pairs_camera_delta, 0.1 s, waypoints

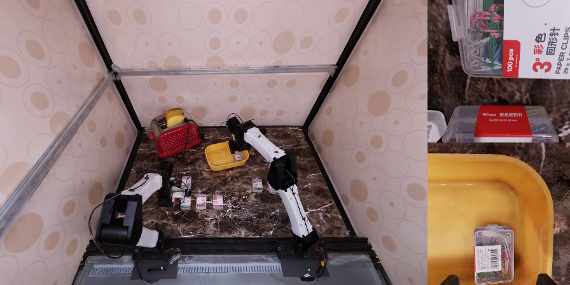R 142 40 996, 7 38 92, 97 -25 3, 59. L -221 283 885, 0 61 79, 2 79 -61, 68. Camera 880, -1 -65 -76

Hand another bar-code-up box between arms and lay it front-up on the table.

R: position x=-1 y=+0 z=+0 rotation rx=+0.4 ry=+0.8 rz=+0.3 grip=+1 | L: position x=+0 y=+14 z=-3 rotation rx=-4.3 ry=-0.3 rz=+0.5 grip=-41
